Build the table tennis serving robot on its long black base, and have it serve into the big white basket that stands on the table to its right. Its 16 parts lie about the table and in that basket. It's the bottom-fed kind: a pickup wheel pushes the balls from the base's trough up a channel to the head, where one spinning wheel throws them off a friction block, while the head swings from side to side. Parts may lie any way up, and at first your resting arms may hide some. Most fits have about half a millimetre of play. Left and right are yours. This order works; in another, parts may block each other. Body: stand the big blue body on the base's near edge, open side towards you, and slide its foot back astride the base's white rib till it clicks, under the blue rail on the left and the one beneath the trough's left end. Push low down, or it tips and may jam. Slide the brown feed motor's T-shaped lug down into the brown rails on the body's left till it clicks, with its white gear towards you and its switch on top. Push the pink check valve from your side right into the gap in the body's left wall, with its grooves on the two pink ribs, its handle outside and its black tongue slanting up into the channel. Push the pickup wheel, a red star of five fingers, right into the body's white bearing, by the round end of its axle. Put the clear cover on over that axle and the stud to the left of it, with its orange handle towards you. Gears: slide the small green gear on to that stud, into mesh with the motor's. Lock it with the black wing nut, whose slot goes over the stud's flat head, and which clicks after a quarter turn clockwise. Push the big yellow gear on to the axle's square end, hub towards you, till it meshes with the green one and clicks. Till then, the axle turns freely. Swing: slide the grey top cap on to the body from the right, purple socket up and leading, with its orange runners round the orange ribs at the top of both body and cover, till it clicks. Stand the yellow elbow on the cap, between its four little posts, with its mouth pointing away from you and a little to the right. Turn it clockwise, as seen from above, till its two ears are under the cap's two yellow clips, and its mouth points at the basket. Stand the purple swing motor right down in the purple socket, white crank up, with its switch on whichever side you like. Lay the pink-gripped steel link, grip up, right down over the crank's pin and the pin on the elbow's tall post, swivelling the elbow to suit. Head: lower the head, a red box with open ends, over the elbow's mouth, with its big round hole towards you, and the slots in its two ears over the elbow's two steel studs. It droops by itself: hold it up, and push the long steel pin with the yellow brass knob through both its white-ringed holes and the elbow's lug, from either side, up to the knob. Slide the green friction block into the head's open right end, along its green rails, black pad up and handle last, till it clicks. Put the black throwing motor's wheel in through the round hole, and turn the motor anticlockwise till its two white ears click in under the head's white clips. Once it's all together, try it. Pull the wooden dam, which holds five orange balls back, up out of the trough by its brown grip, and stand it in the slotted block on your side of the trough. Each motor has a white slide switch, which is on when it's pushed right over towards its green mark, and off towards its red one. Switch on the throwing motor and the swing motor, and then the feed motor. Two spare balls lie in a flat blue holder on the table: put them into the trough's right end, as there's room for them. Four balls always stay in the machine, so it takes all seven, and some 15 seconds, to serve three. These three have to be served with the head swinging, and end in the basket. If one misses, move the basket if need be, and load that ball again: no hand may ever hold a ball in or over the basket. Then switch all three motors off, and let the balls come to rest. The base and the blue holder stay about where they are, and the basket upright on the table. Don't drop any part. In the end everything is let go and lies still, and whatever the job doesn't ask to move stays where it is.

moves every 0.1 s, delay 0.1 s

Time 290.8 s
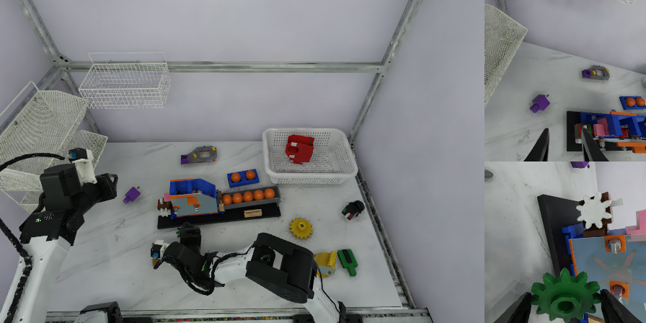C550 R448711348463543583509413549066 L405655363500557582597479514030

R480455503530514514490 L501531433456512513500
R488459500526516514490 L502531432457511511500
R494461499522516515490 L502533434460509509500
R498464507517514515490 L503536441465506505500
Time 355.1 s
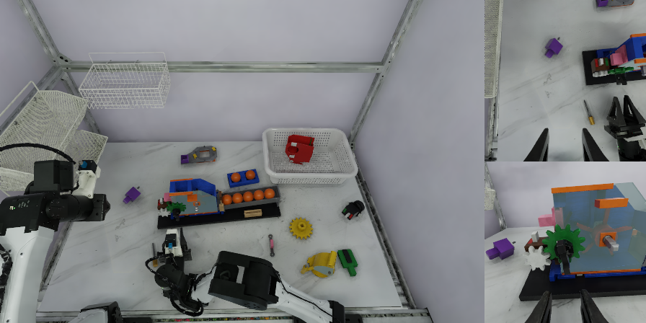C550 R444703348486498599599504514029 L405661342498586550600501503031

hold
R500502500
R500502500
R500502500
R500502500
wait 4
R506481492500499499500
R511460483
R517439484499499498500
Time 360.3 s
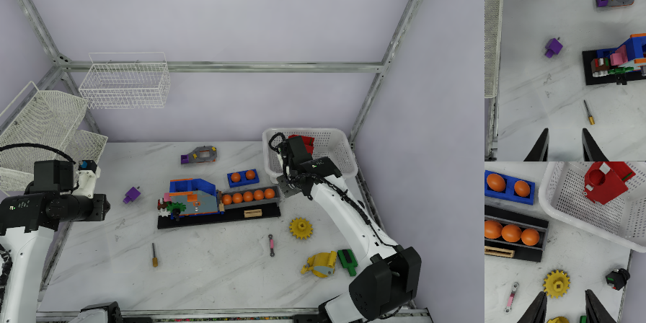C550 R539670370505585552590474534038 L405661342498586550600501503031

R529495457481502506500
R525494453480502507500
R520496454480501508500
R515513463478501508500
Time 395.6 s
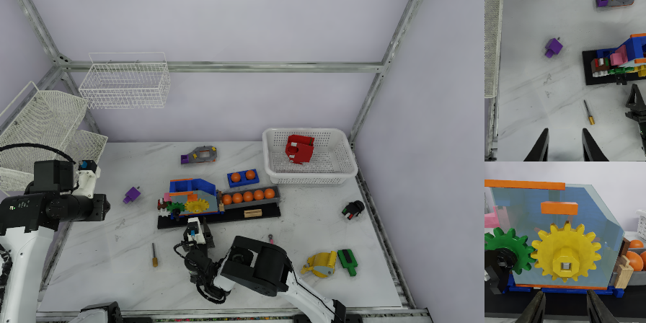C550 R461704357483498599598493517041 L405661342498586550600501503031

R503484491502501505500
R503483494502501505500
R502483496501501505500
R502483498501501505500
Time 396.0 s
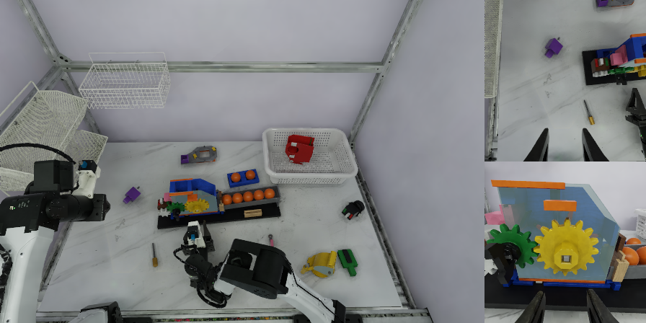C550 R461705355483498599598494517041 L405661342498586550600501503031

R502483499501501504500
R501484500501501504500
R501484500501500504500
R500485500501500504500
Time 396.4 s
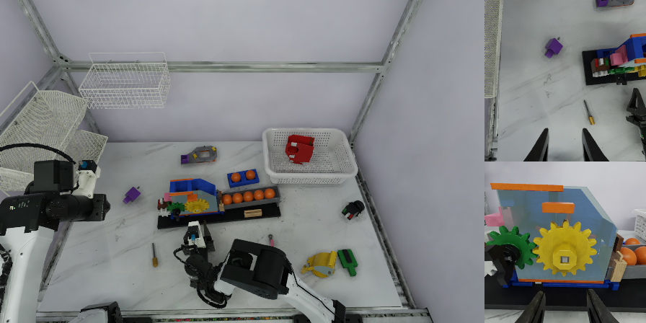C550 R461704355484498599599494516041 L405661342498586550600501503031

R500485499501500504500
R500485499501500504500
R500485500501500504500
R500485500501500504500
R500485500501500504500
R500485500501500504500
R500485500501500504500
R500486500501500503500
R501492500
R501498499
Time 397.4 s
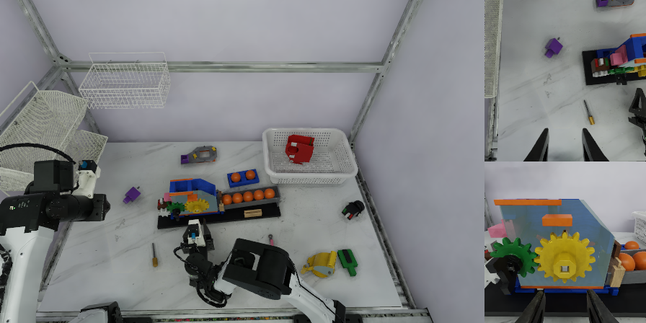C550 R461700355484496599599497516041 L405661342498586550600501503031

hold
hold
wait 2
L501496514500500501500
L501491529501499502500
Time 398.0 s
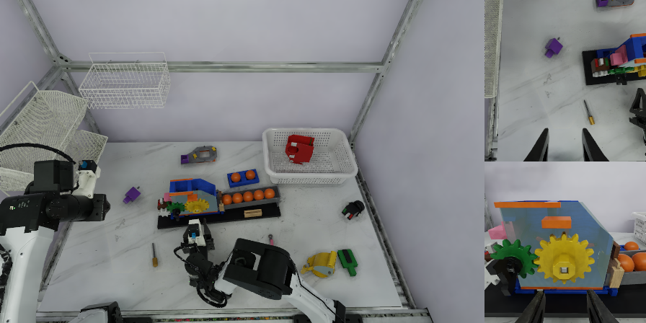C550 R461700355484496599599497516041 L405661342498586550600501503031

L500487540503498502500
L500491545504497502500
L500495546506496502500
L501499548506496502500
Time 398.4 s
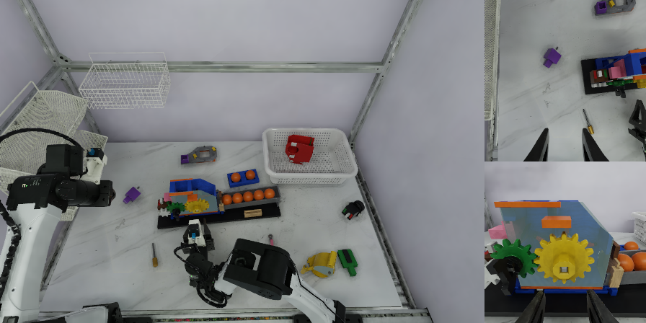C550 R461700354484496599599497516041 L406660354497587549600502502031

L500498537506496502500
L500498538507496502507
L502497541508496502507
L505500548508496502500
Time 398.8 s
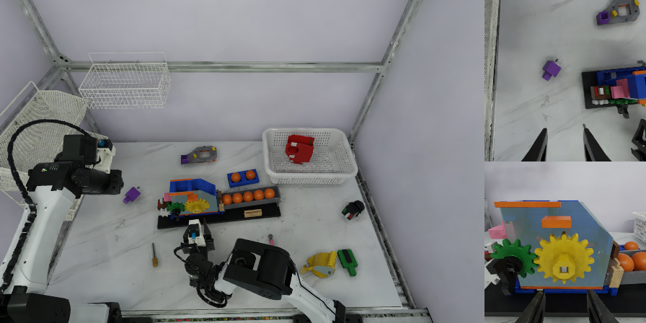C550 R461700354484496599599497516041 L407663363496586550600503503035

L503499539506496502500
L504501538507496501500
L505500540508495501500
L509503546508496501500
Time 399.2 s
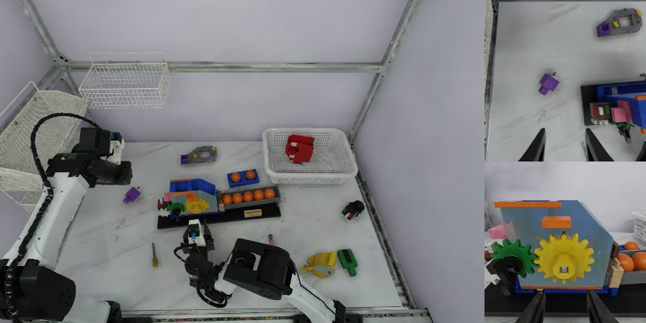C550 R461700354484496599599497516041 L409667374494585552600504505037

L507502538507496501500
L507504537507496501505
L508503538508495501505
L512506544509496501500
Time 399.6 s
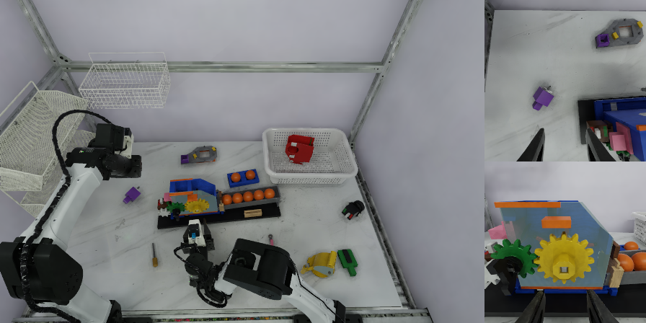C550 R461700354484496599599497516041 L413671384493584554600504507040

L509504536507496501500
L509506535507496501500
L511505536508495501500
L515508542509496501500
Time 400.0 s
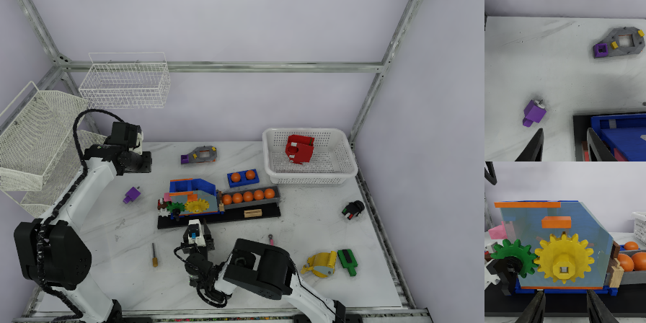C550 R461700354484496599599497516041 L417676395492582557600505508041

L511507533508496501500
L511509533508496500505
L512509534508495500505
L517514538509495500500
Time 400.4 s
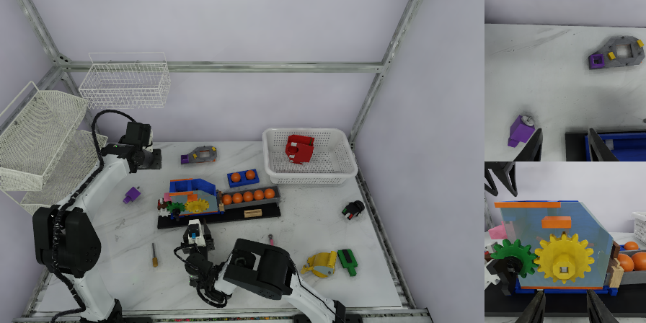C550 R461700354484496599599497516041 L421682403491580559599504510046

L514510531507496500500
L515512529507496500500
L515509531509495500500
L519513536510495500500
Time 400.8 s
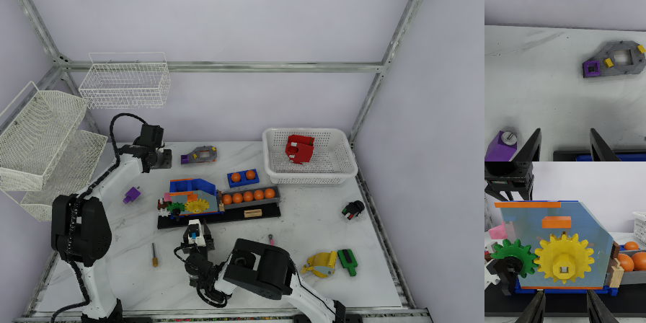C550 R461700354484496599599497516041 L427689411490579561599504511046

L515511528508496500500
L515514527507496499500
L515514528508496499500
L517515531509495499500
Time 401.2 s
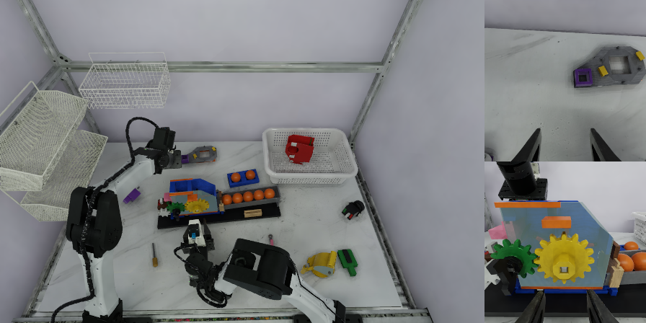C550 R461700354484496599599497516041 L432697417489577563599503513046

L515514525508496500500
L511512523507496500500
L505507523507496500500
L503505524507496500500
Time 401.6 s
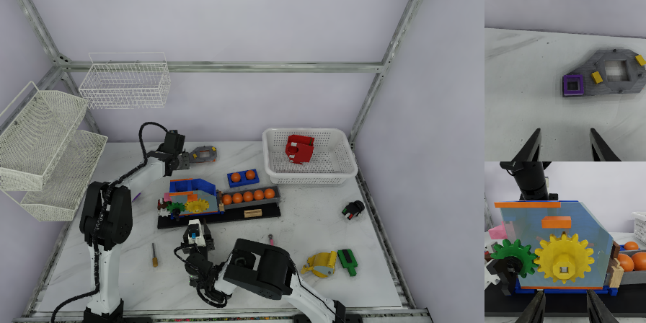C550 R461700354484496599599497516041 L437704423489575565599503514046

L503506521506497500500
L502506517505497500500
L502504514505497500500
L502502514505498500500
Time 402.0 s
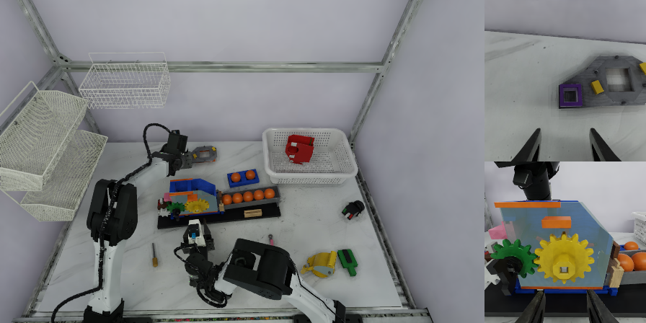C550 R461700354484496599599497516041 L438708426489574566599502514046

L503501514504498500500
L503501514504498500500
L503503513504498500500
L502502509503498500500
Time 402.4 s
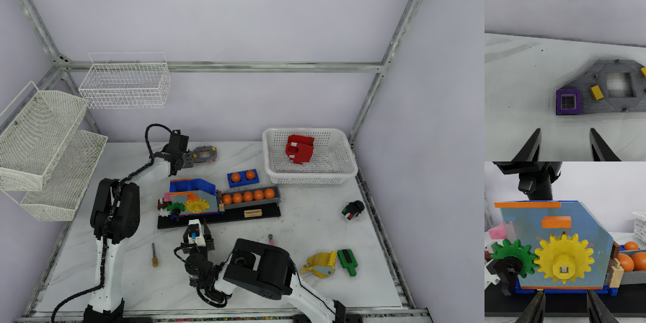C550 R461700354484496599599497516041 L438709428489573567599502515046

L502500508503498500500
L502498507503498500500
L502496507504498500500
L501498506503498500500
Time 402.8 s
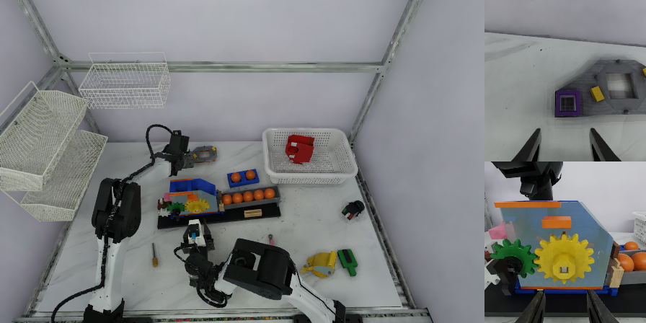C550 R461700354484496599599497516041 L438710429489573567599501515046

L501498506503498501500
L501498506503498501500
L501498506503498501500
L501498506503498501500
L501498506503498501500
L500498506503498500500
L500499505
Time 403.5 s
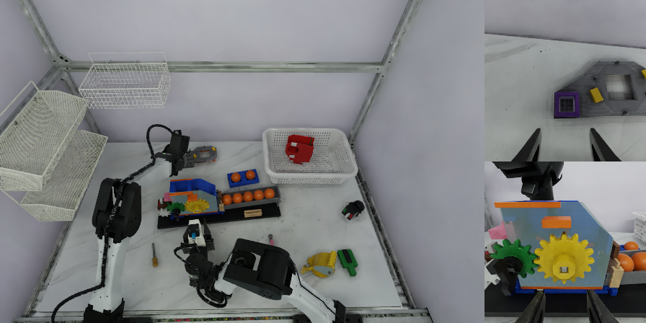C550 R461700354484496599599497516041 L439710430488572568599502516046

L500499504
L499499503
L499499502
L499499502
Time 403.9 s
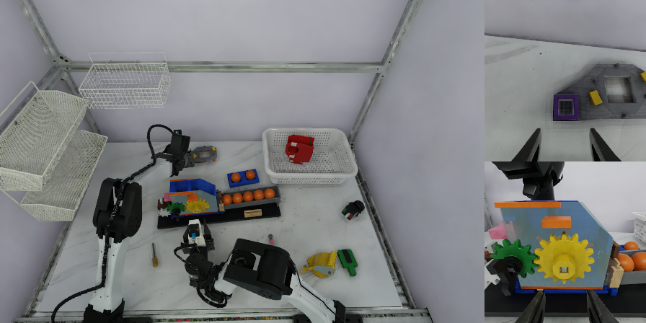C550 R461700354484496599599497516041 L439709430488572569599501516046

L499500502
L499499502
L499499502
L499500502
L499499502
L499500502
L499500502
L499499502
L498506509
L497512515500500500500
L497513515
L497514512
L496511510
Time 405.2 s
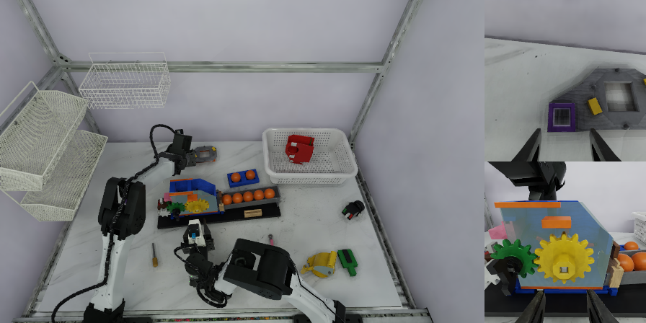C550 R461700354484496599599497516041 L440713434488572569599501516046

L496505509
L495505508
L494506507
L494507507
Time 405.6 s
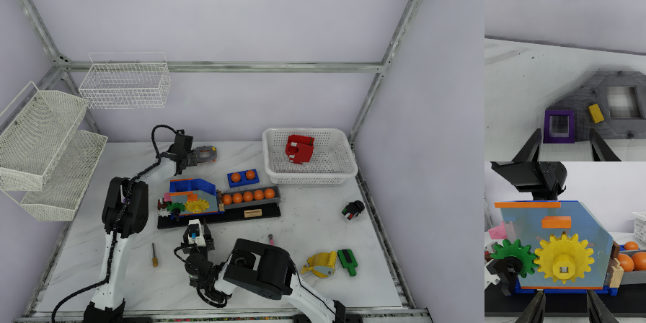C550 R461700354484496599599497516041 L440714436488571569599501516046

L494509507
L495510507
L495509507
L496507505
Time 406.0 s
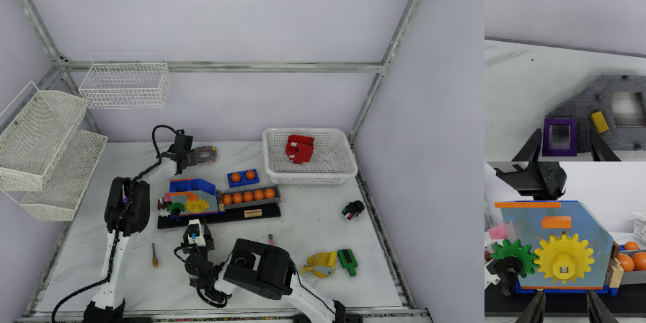C550 R461700354484496599599497516041 L439716438487571569599501517046

L496505503
L496503502
L496503501
L496503501
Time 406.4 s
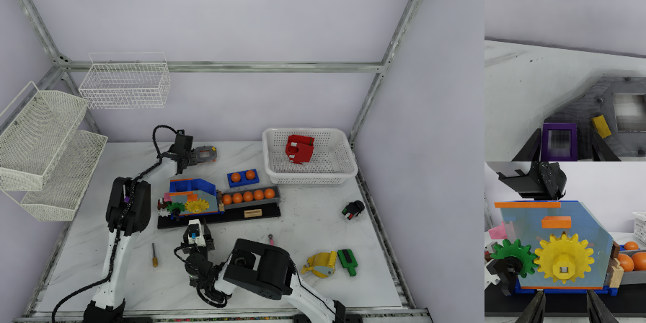C550 R461700354484496599599497516041 L439717439487571570599501517046

L496504500
L496504500
L496504500
L496504500
L496504500
L496504500
L496504500
L497503500
L498503500
L500502499
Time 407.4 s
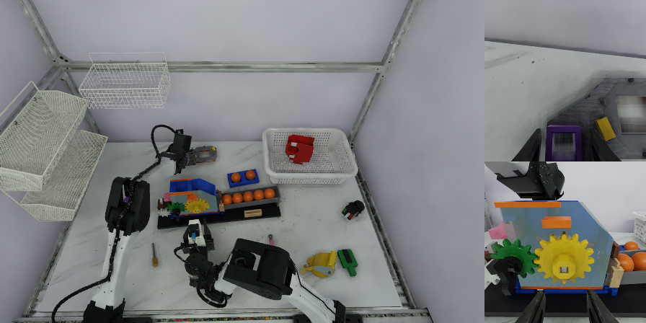C550 R461700354484496599599497516041 L438717439488571569599501516046

L501502499
L501502499
L501501499
L501501499
L501501499
L501502499
L501502499
L501502498
L501501498
L501501498499500500460
L501501498499500500460
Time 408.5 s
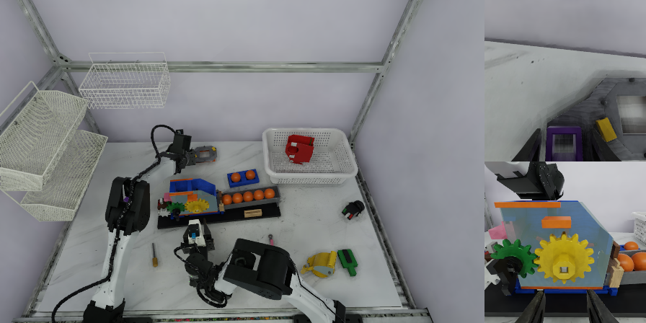C550 R461700354484496599599497516041 L438718440488571569599501516032

L501501499499500500470
L501501499499500500470
L501501499499500500470
hold
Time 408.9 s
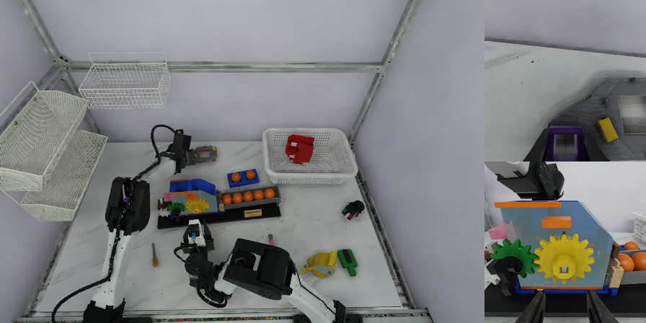C550 R461700354484496599599497516041 L438718440488571569599501516032

hold
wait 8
R503488486499498501500 L502485498501499500490
R507476471499497501500 L504469497
R515461467497492503500 L509449491
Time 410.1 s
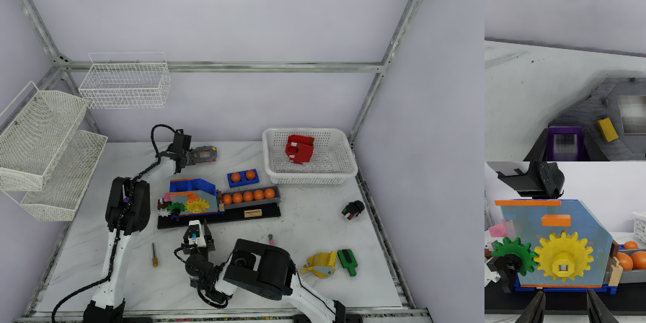C550 R462700353483497599598496517041 L438717439488572568599501516032

R520449473495489506500 L512431486
R526459485493488507500 L517424480504499499490
R516480494494491504500 L513427486507498498490
R514498496492490500500 L512426485509498498490
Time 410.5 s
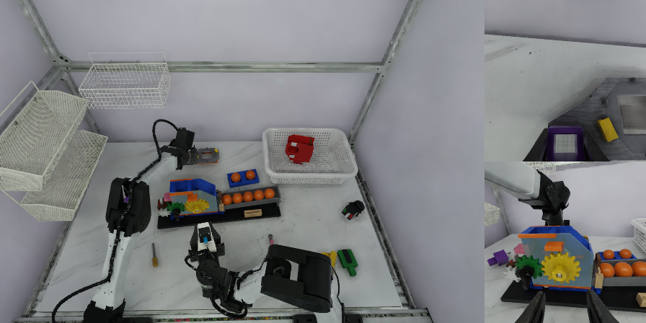C550 R470684343473498596596504527041 L442712434488577563599503514032

R513507495491489498500 L508432485508497498490
R522505491490488499500 L509436478507497499490
R525499489489488503500 L511436473506497499490
R523503489489488503500 L512437471506497499490
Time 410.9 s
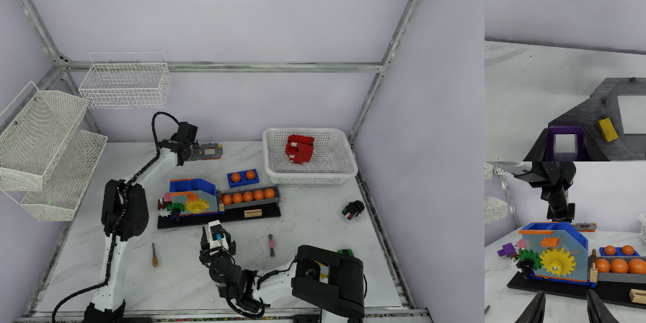C550 R476683341464505593593506536041 L446700429489576564599502514032

R524512487487488502500 L511439468506497499490
R524518485486489501500 L507444465505497500490
R524521483486489501500 L504449465504497500490
R515516488490493500500 L503449464505497500490
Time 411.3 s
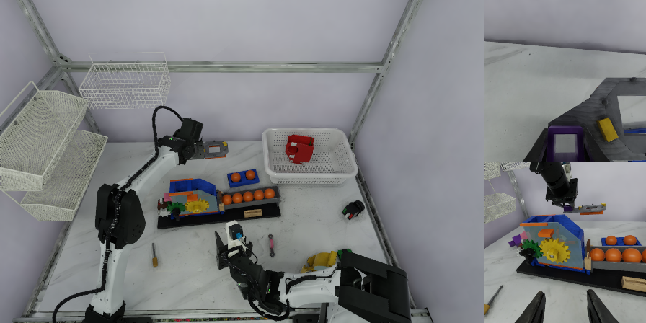C550 R486684336452514587588515546041 L453687419490576564599502513032

R506513494493496499500 L502449463505497499490
R500510498495498499500 L502449462505497500490
R500508500497499499500 L503451460506496499490
R501505501 L503454458506496499490
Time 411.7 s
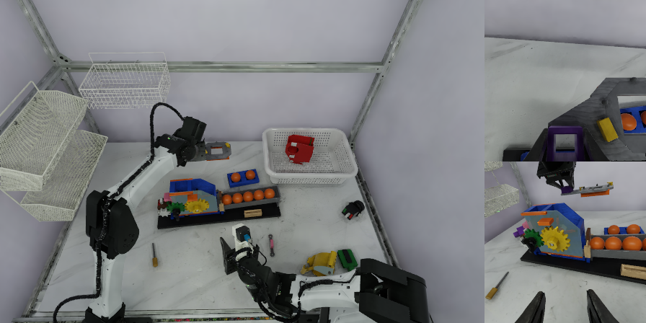C550 R487686335449519584586517548041 L456677409491576564599502512032

R501504501 L503459456505496500490
R501504502 L507469458505496500490
R501504502 L511480459505496500490
R501503502 L513489460505496500490
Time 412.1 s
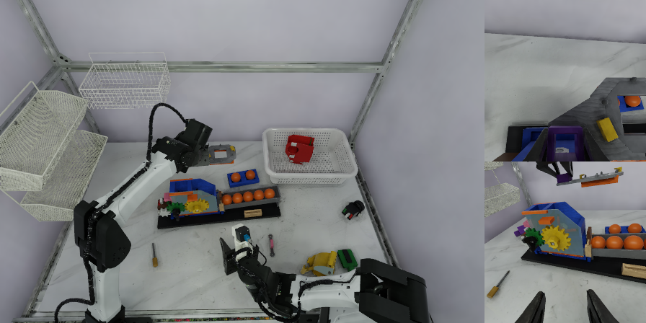C550 R487686334449519584586517549041 L462672396491576564599502511032

R502503502 L513496462506496499490
R502503502 L512497465507496499490
R502503502 L509494470509496498490
R501503502 L506486481511495496490
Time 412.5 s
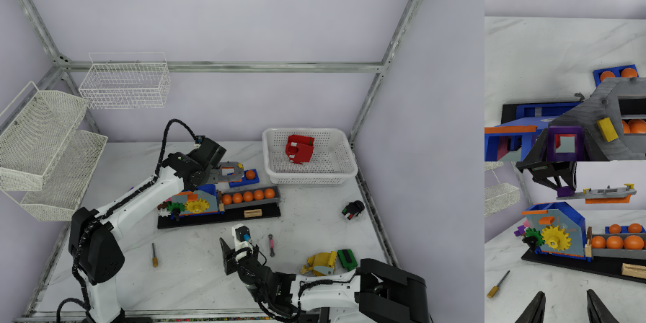C550 R487686334449519584586517549041 L468678384490578561599506509032

R502503502 L496483487512495496490
R501503501 L487481491511495496490
R501503501 L483481492511495496490
R501503501 L484482493510496497490
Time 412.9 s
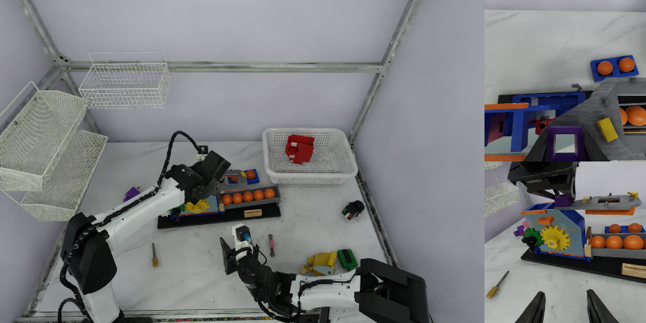C550 R488686335449519584586517548041 L469680378490577563599505509032

R501503501 L486483495509496497490
R501503501 L488485496509497497490
R501503501 L488486496508497498490
R501503501 L488487495508497498490
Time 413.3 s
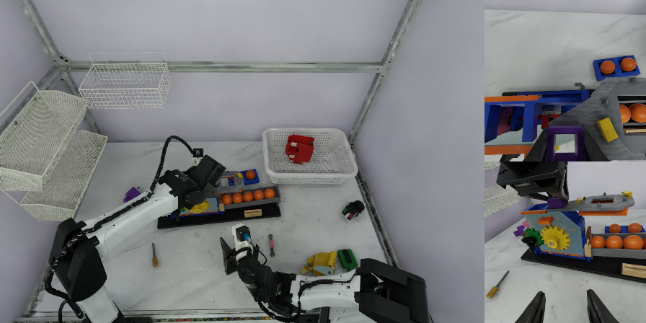C550 R488686335449519584586517548041 L467680375491575565599503510032

R501503501 L487488494507497499490
R501503500 L488488495506497499490
R500503500 L490488497506497499490
R500502500 L491489499505497499490
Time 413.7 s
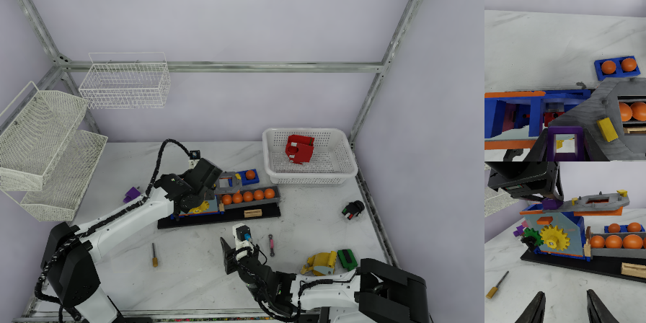C550 R488687335449519584586517548041 L466679374491574566599502510032

L492489499505497499490
L492489499505497499490
L493489498505498499490
L492489498505497499490
L492489499505497499490
L492488499505497499490
L492488499505497499490
L492488498505497499490
L492489498505497499490
L492489498505497500490
L492489499505497500490
L492488499505497499490
L491489499505497499490
L492489499505497500490
L492489498505497500490
L492488499505497499490
L491489499505497499490
L491489499505497499490
L492489498505497500490
L492489498505497500490
L492489499505497499490
L491489499505497499490
L492489499505497500490
L492489498505497499490
L492489499505497499490
L491489499505497500490
L492489499505497499490
L492489499505497499490
L492488499505497499490
L492489498505497500490
L492488498505497499490
L492489499505497499490
L491489499505497500490
L492489499505497500490
L492488499505497499490
L492488499505497499490
L492489499505497499490
L492489498505498500490
L492489499505497500490
L492489499505497500490
L492489499505497499490
L492489499505497499490
L492489499505497499490
L492489499505497499490
L492489499505497499490
L493489499505498500490
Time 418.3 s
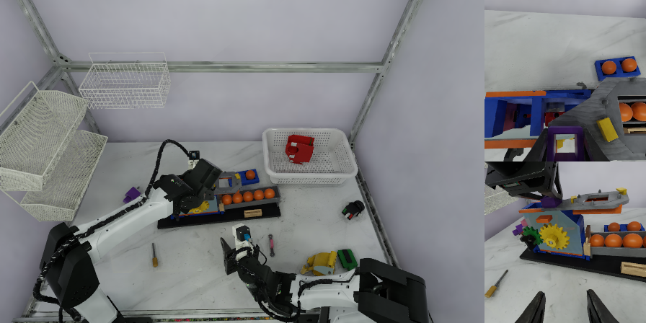C550 R488687335449520584586517548041 L465679373491574567599502511032

L496489501504498499490
L499491502504499499490
L500494503503499499490
L500495502
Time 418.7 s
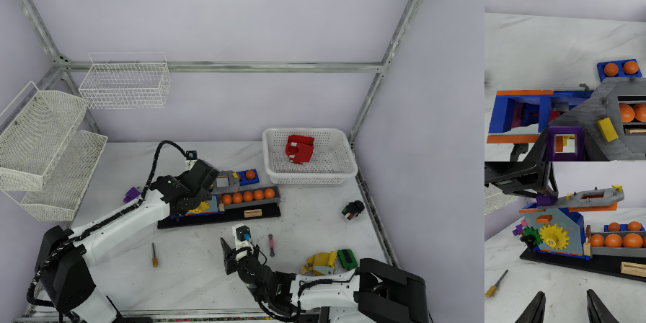C550 R488687335449520584586517548041 L463678373490573568599502512032

L500495502
L500496502
L498496502
L495498501
L493498501
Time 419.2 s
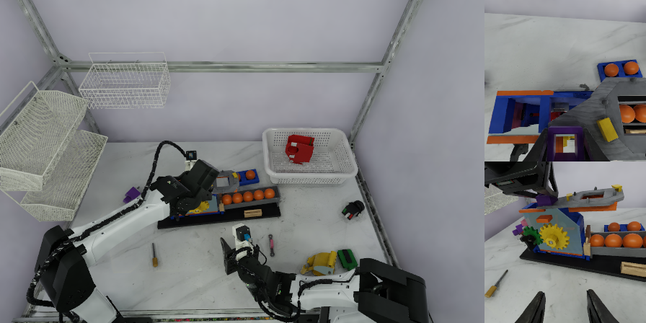C550 R488687335449520584586517548041 L463678373490573568599502512032

L492498501
L492497502
L492498503
L495497503
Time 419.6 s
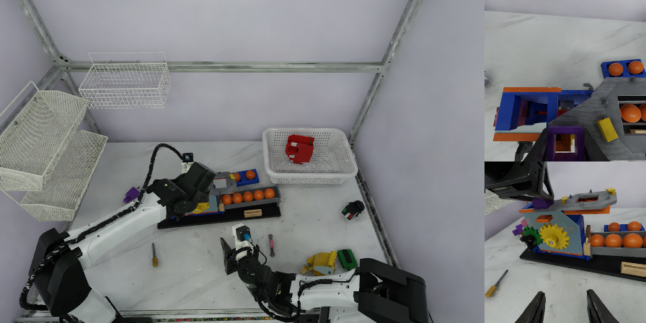C550 R488687335449520584586517548041 L460679372489572568599502514032

L495498503
L495499502
L496499502
L498499502
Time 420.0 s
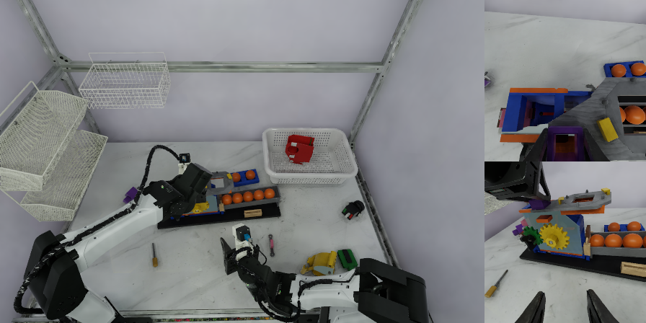C550 R488687335449520584586517548041 L458679372489571569599501514032

L501499502
L501499502
L501499502
L501499502
L501499502
L501499502
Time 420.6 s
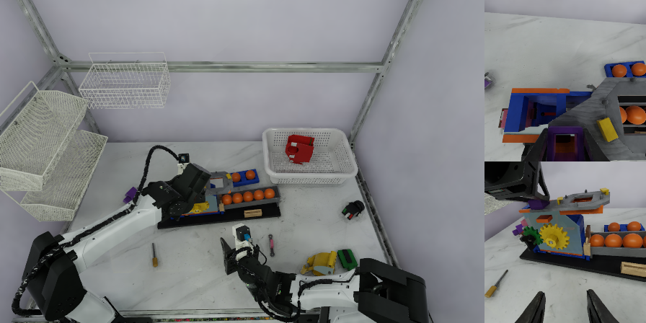C550 R488687335449520584586517548041 L458679372489571569599502514032

L501499502
L502499501
L502499500
L502499500
